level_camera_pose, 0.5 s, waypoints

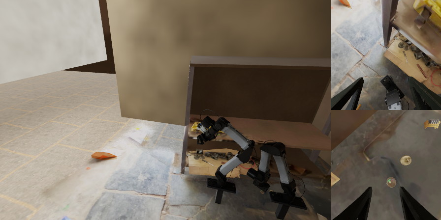R 814 1170 971, 42 85 32, 57 2 -82, 59. L 285 735 1022, -29 86 41, 83 2 55, 92. Camera 1232, 0 42 91, 100 0 0
R703793493542585532557502418059 L571684505471586541583502555092

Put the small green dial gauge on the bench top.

R711801486551582526555493417059 L571684506
